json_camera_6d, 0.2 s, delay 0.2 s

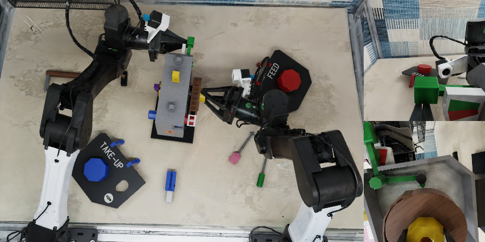R 66 -66 934, -92 -35 19, 2 44 90, 36. L 6 -207 939, 99 13 -4, -13 95 -30, 0. Camera 1002, 1 -30 -95
{"right": {"position": [0.066, -0.066, 0.934], "rotation": [0.394, -0.828, 0.398, 0.015, 0.439, 0.899], "gripper": 0.036}, "left": {"position": [0.006, -0.207, 0.939], "rotation": [0.005, -0.299, -0.954, -0.134, 0.945, -0.297], "gripper": 0.000}}

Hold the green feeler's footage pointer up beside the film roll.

{"right": {"position": [0.048, -0.068, 0.935], "rotation": [0.394, -0.827, 0.401, 0.014, 0.442, 0.897], "gripper": 0.000}, "left": {"position": [0.006, -0.207, 0.939], "rotation": [0.005, -0.300, -0.954, -0.134, 0.945, -0.297], "gripper": 0.000}}
